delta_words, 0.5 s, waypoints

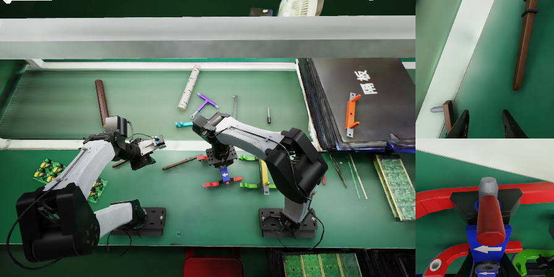R 47 724 187, 10 97 -24, 97 -5 22, 26. L -233 719 219, 35 93 13, 38 -1 -93, 40. Camera 773, -1 92 38, 100 2 0

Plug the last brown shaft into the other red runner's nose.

R right 0 close 26 L left 68 away 5 tipnear 7 ccw 3 tipleft 15 open 1
